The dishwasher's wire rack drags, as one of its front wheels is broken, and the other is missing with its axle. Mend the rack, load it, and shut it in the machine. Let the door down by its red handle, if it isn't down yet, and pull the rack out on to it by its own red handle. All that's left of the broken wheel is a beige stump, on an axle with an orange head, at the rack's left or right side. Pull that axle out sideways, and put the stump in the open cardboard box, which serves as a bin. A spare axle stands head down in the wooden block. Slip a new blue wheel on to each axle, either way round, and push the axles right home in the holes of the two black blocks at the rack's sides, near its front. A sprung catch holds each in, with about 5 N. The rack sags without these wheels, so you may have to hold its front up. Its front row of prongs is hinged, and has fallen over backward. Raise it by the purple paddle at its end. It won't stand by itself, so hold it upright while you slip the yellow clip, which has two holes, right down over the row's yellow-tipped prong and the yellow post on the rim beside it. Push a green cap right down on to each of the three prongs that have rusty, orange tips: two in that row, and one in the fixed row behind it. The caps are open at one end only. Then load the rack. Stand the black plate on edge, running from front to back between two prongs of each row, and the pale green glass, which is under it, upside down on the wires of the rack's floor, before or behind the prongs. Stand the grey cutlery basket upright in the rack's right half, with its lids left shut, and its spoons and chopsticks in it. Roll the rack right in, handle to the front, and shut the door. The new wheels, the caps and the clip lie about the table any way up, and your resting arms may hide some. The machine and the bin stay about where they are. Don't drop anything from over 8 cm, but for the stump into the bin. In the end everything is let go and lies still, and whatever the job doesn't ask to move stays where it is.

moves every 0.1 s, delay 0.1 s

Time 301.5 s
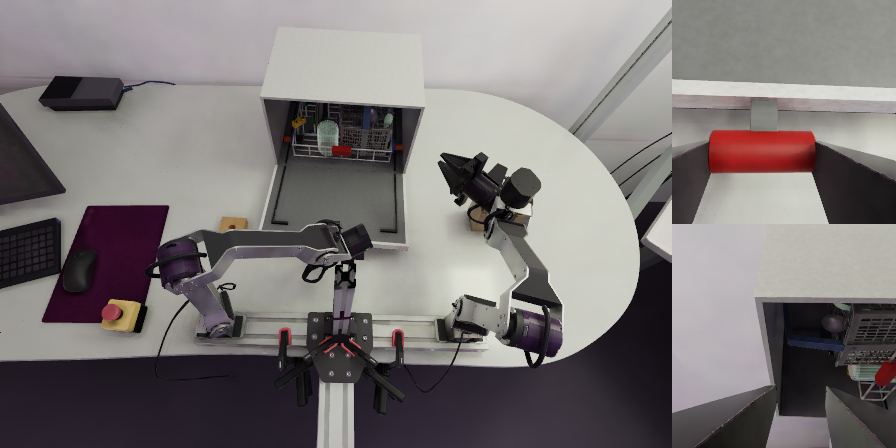C562 R564663382440503580500600496027 L504710344505590543600498492052

L500438520506500499490
L500439526505500499490
L501439530504500499490
L501441537510500498490
L501443541515500498490
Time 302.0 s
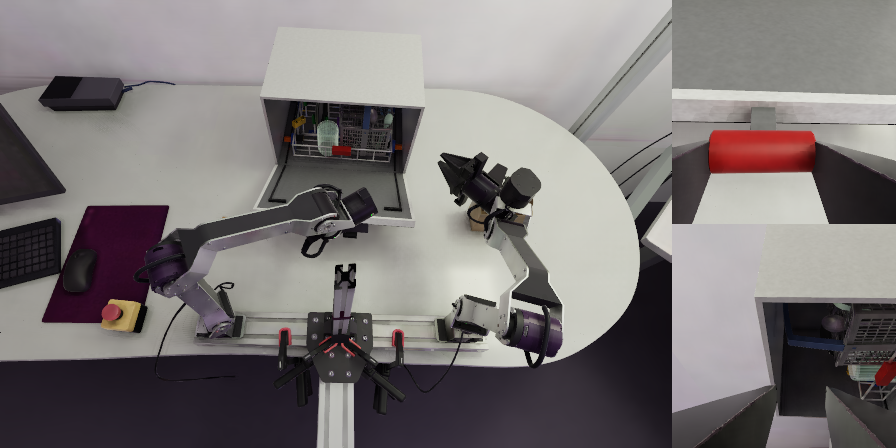C562 R564663382440503580500600496027 L504685352505588547600499491052

L501447546520499498490
L501449550522499498490
L501454552522498497490
L501460552521498497490
L500470548518498498490
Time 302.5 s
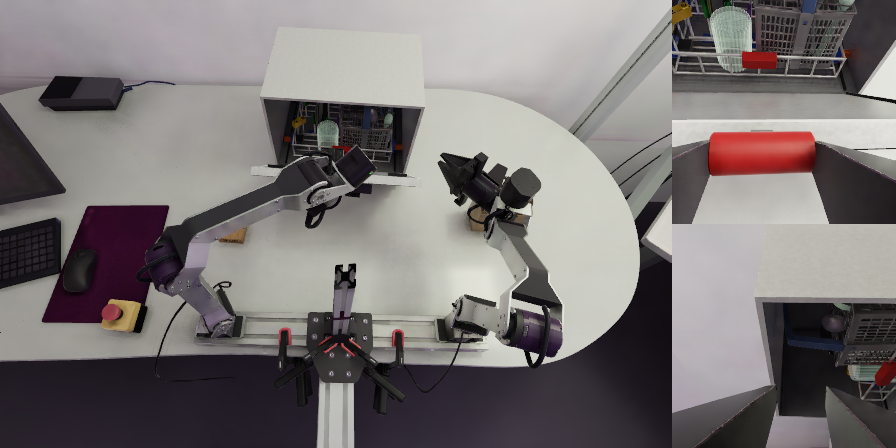C562 R564663382440503580500600496027 L506662370509570571599499489052

L500477543516498498490
L500482538513498498490
L500486538512498498490
L500487540511498498490
L500489539510498498490
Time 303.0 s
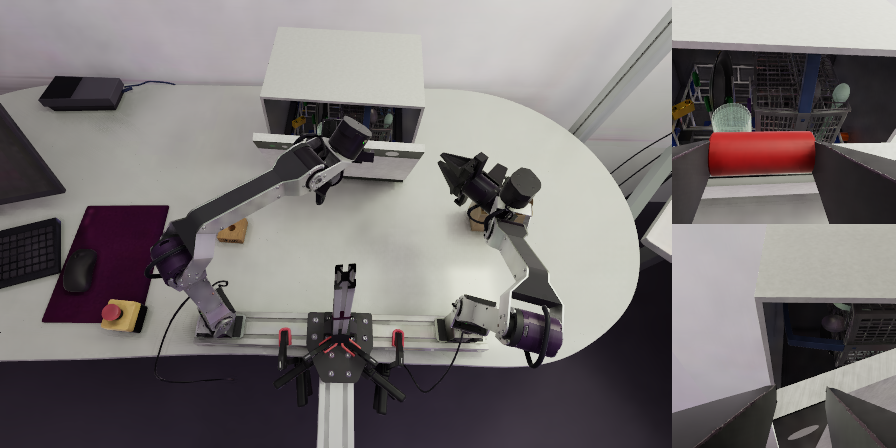C562 R564663382440503580500600496027 L507650390510549587599500488052

L500491540508498498490
L501492541507498498490
L500493541506498498490
L500496537505498498490
L500498534505498498490
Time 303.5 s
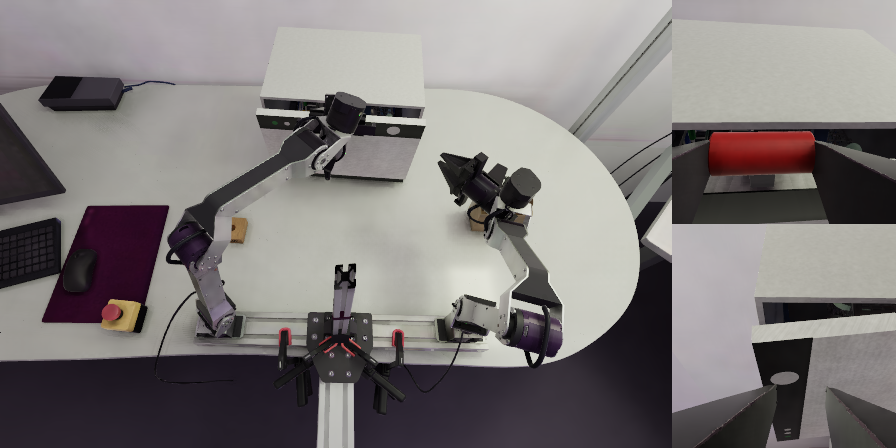C562 R564663382440503580500600496027 L508646407510539592599500489052

L500499529504498498490
L500500526503498498490
L500501516
L499501509
L498501507
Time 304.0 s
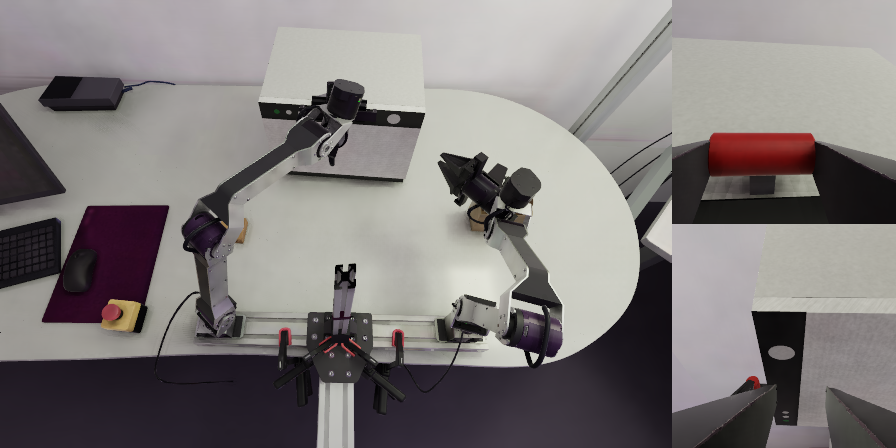C562 R564663382440503580500600496027 L509645414509535593599500490052

L498501507
L499501507501499499523
L499501507501499499523
L498501506501499499519
L499502501
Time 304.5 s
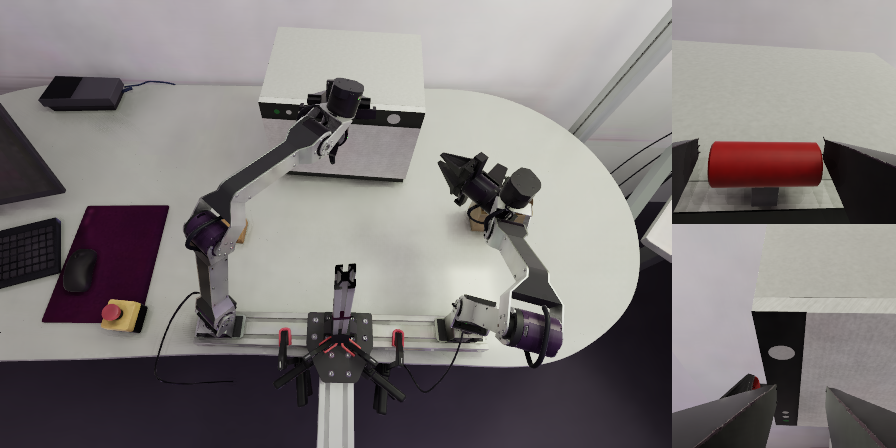C562 R564663382440503580500600496027 L508645416509534593600499491073

hold
hold
hold
L499496490
L498492480
L498490475
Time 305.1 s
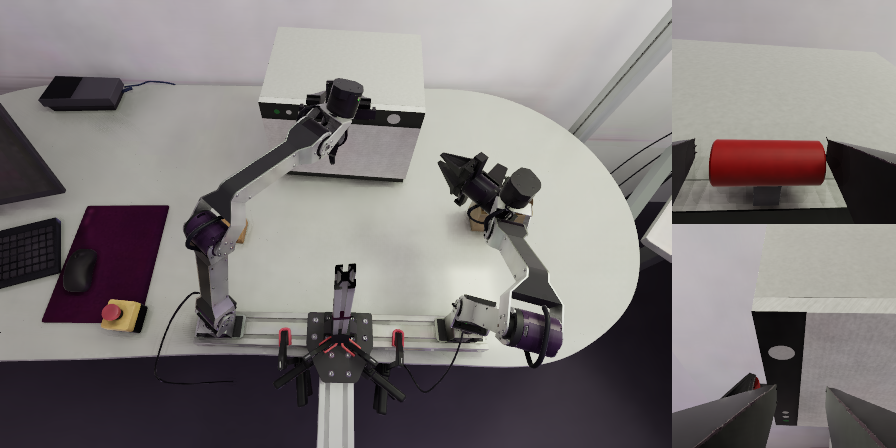C562 R564663382440503580500600496027 L508645415508534594600499492073

L501489475
L501493479
L500497487
L500499489
L500499489
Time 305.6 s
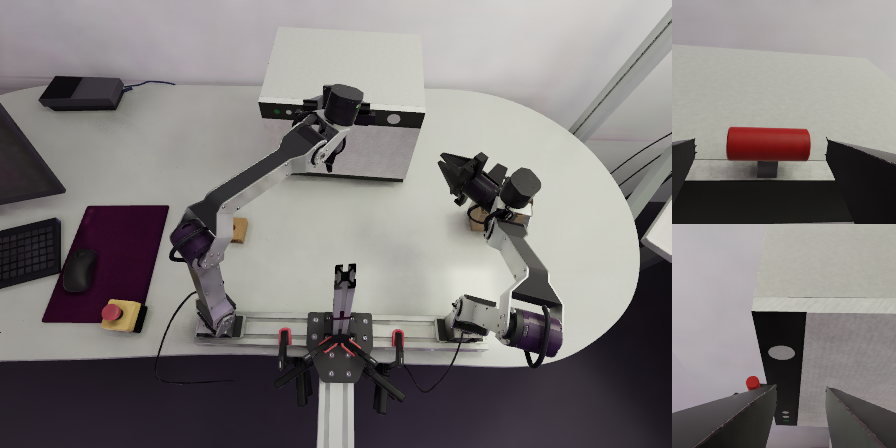C562 R564663382440503580500600496027 L507641407509533594600498491073

L501498488
L501497489
L500498490
L500499490
L500499491
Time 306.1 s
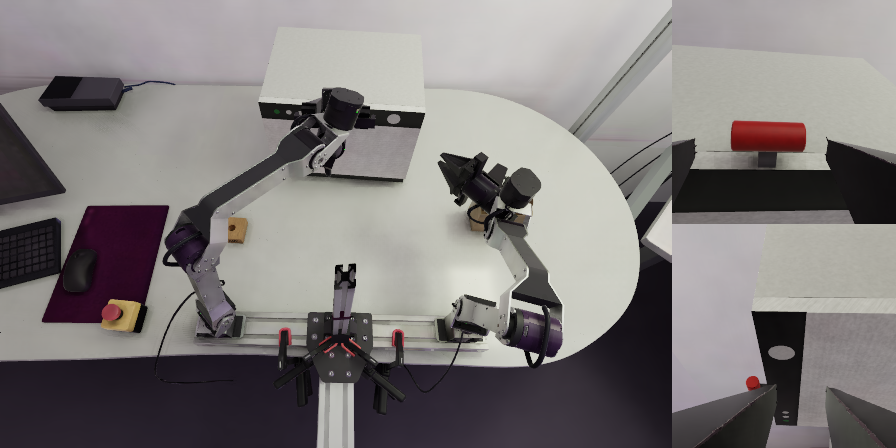C562 R564663382440503580500600496027 L507640403509533594600498492073

L501499494
L501500496
L501501497
L501501498
L501501498
L501501498
L501501498
L501501498
L501501498
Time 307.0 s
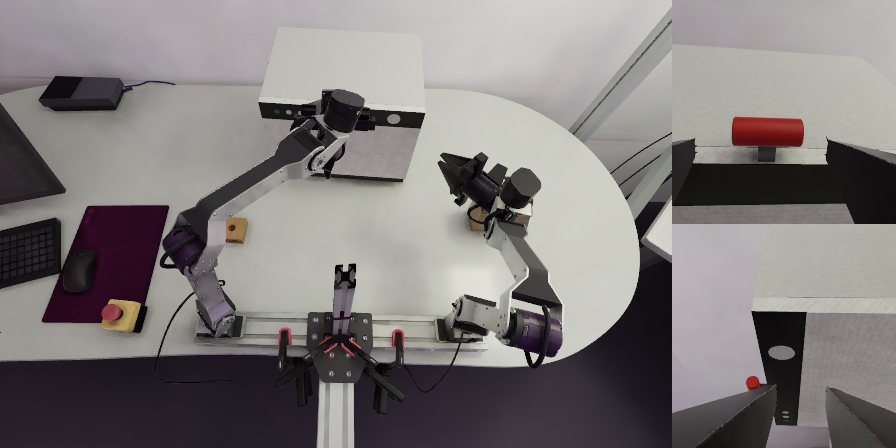C562 R564663382440503580500600496027 L507639402509534594600498491073

hold
hold
hold
hold
hold
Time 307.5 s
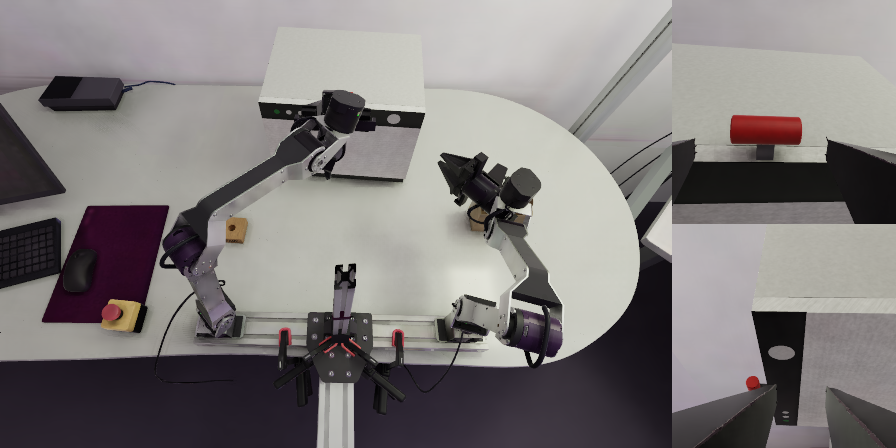C562 R564663382440503580500600496027 L507639402509534594600498491073

hold
hold
hold
hold
hold
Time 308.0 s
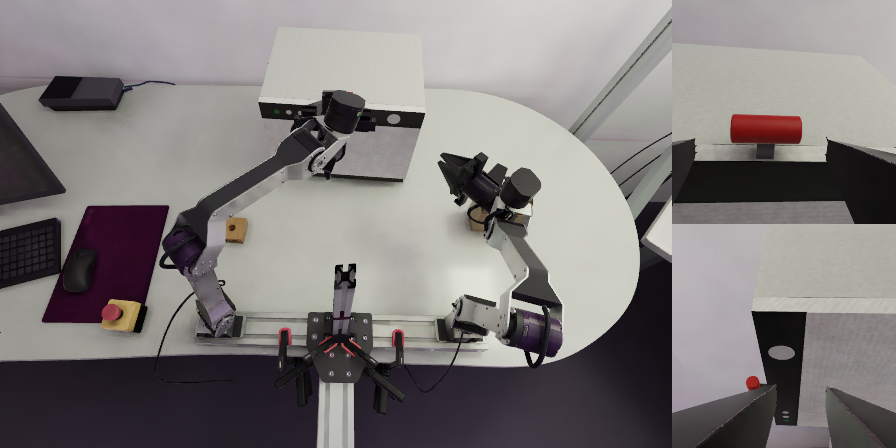C562 R564663382440503580500600496027 L507640402509534594600499491073

hold
hold
hold
hold
hold
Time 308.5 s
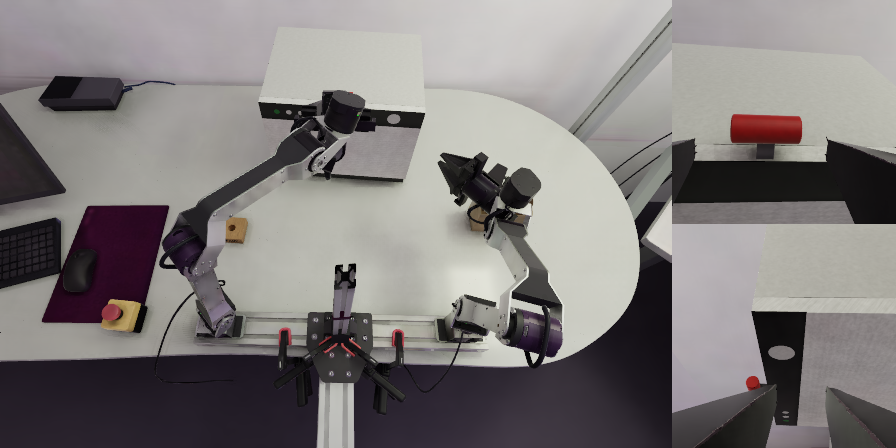C562 R564663382440503580500600496027 L507640402509534594600499491073

done
